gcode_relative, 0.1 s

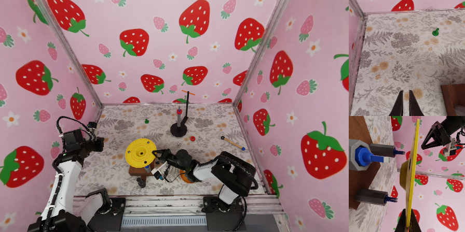R 223 52 167, 43 89 -10, -2 13 99, 5. L 288 346 205, 74 -7 -66, -9 -100 0, 9. Camera -126 -56 898, 64 0 -77, -1 -100 -1

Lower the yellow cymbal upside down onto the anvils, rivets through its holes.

T1 G91 G1 X-0.1 Y-0.2 Z-1.0 A0.0 B0.0 C0.0 S0.0
